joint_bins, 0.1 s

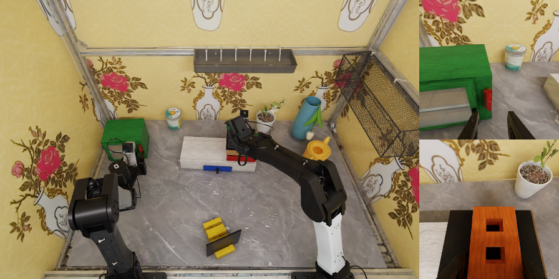R joints 34 120 100 -27 29 28, 505 -68 159, 76 -8 -65, -10 -100 1, 56. L joints 11 106 33 62 14 4, 453 358 118, 98 -4 -19, -5 -100 -2, 31. Camera -130 61 894, 65 0 -76, 0 -100 0

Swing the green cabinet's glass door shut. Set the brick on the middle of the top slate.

128 128 128 128 128 128 213 128 127 128 128 128 129 87
